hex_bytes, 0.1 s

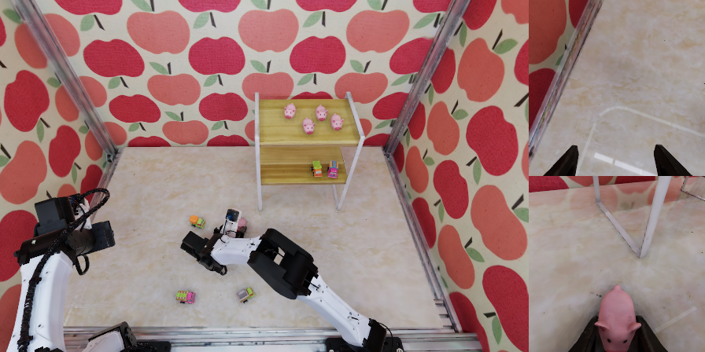R -85 877 481, 37 43 82, 92 -1 -40, 34. L -452 713 362, -18 83 52, 94 -1 34, 69. Camera 890, 0 78 63, 100 0 0

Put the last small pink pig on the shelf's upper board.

800800800800800800BA280080080080080080040D
